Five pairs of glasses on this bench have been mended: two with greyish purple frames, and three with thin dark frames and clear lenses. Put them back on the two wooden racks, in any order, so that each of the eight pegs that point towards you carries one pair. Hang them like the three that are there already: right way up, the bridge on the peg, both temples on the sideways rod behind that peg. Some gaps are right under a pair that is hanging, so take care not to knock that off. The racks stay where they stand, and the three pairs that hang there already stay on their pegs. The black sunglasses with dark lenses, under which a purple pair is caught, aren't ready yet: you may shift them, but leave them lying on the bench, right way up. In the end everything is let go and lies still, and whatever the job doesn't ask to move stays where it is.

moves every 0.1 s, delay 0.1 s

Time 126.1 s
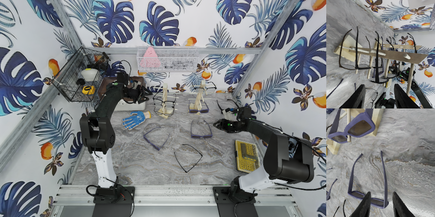C551 R589678358452574547584554500035 L482640389580551531551414509047

R494483496497496533495
R494483496497497533495
R494486496498497531500
R494488496499497529500
R494492497500497522500
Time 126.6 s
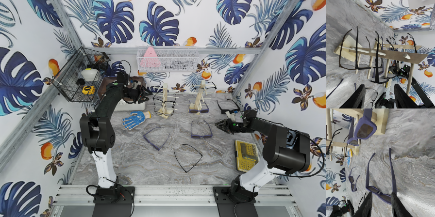C551 R589677358428555542558581494031 L482640389580551531551414509047

R495493498502498515500
R496494499503498510500
R497496500503498507500
R499500500502499506500
R499502499502499505500
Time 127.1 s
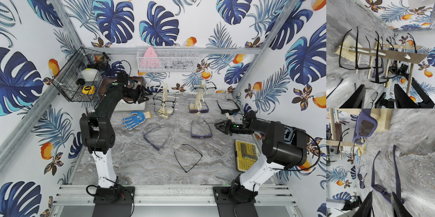C551 R588679357422549540551586494031 L482640389580551531551414509047

R499499499503499505500
R499497499503499505500
R499496498502500505500
R499496498502500505500
R499496498502500505500
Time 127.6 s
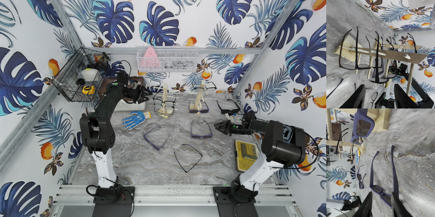C551 R588680357422548541551586495031 L482640389580551531551414509047

R499495498501500505500
R500495499501500504500
R500497499
R499498498
R499500498
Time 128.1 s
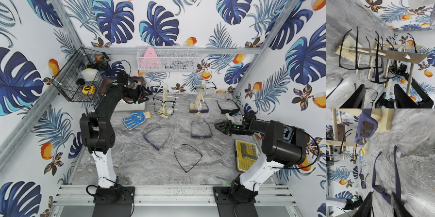C551 R588679357421544542547588496031 L482640389580551531551414509047

hold
hold
hold
R498506499
R497511499499499500500
R496519499
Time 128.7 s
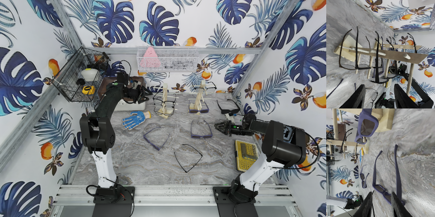C551 R587680356420544541546589495031 L482640389580551531551414509047

R496522500501499500500
R496521500
R497515503503499500500
R495509505504499499500
R493506506504499499500
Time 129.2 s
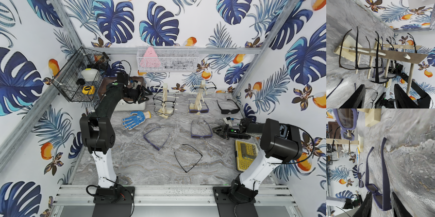C551 R587688355420544540545589494031 L482640389580551531551414509047

R491505505503499499500
R491505505
R491505505
R491506504
R492505504
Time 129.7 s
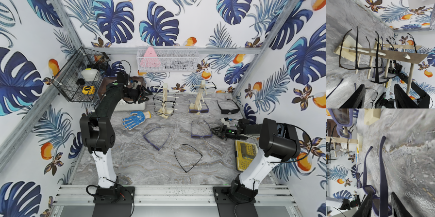C551 R584690355419543540546589496031 L482640389580551531551414509047

R495503505
R497501505
R498501505
R498501504
R498501503
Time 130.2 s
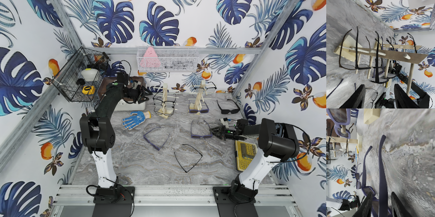C551 R583691355419543541545589496031 L482640389580551531551414509047

R498501502
R499501502
hold
hold
hold
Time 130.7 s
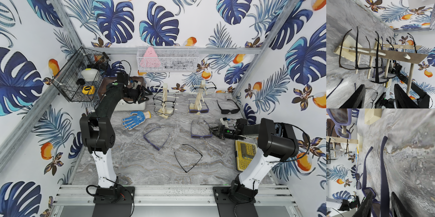C551 R582691356419543541545589497031 L482640389580551531551414509047

hold
hold
R501501500500500500469
R501500500500500500469
R501500500500500500488
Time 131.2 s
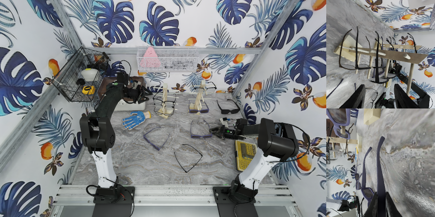C551 R582691356419543541546589496013 L482640389580551531551414509047

R501500500500500500489
R500500500501500500489
R502489502502500499490
R502478505504500499490
R502464504504500499490
R503451504505500499490
R503436499507500499490
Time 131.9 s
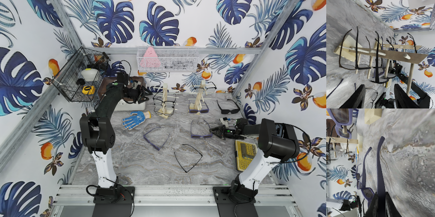C551 R582686356420543541546589496012 L482640389580551531551414509047

R502430491507500500490
R498436479506501501490
R497444472505501502490
R496456479503501502490
R496465487501500503490
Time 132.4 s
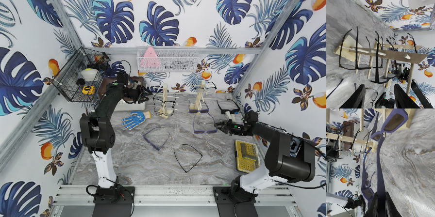C551 R582665351422542545549587504012 L482640389580551531551414509047

R496478497500500504490
R498483504501500503490
R499484508502500503490
R500485511503500502490
R500487512502500502490
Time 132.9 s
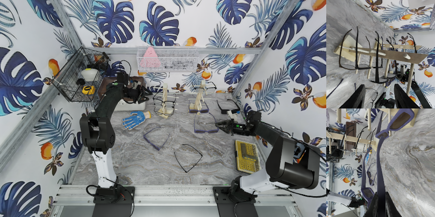C551 R582662351422542545548588501012 L482640389580551531551414509047

R499490512
R498490510502499502490
R499490508503499502490
R499489506503499501490
R499488505504500501490
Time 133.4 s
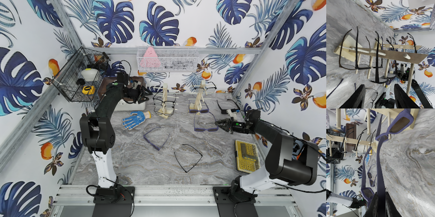C551 R582663353421542544547588500012 L482640389580551531551414509047

R499488505504500501490
R499489504504500501490
R498489503503499501490
R498490502503499501490
R499491502503499501490
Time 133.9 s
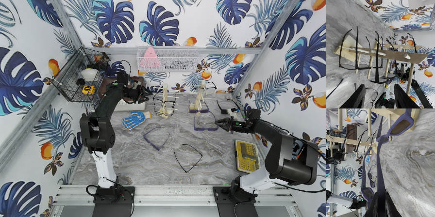C551 R582661355421541545547588501012 L482640389580551531551414509047

R499495500
R499496499
R500497499
R500498499
hold
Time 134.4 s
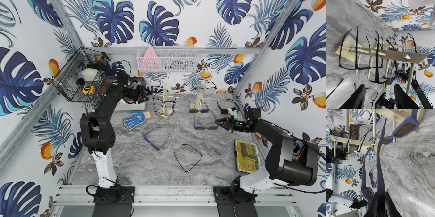C551 R582660355420540546546589503012 L482640389580551531551414509047

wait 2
R500498506500500501490
R499495512500500502490
R499492526500500503490
R500492538
R500499535497501502490
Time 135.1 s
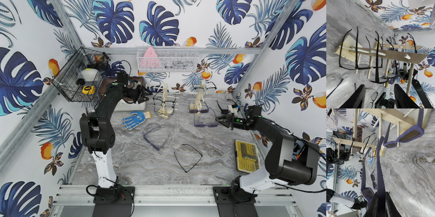C551 R582655361420538546545589506012 L482640389580551531551414509047

R501503537494501502490
R500505538492502502490
R501507536491502501490
R501511536488502501490
R502515537486502500490
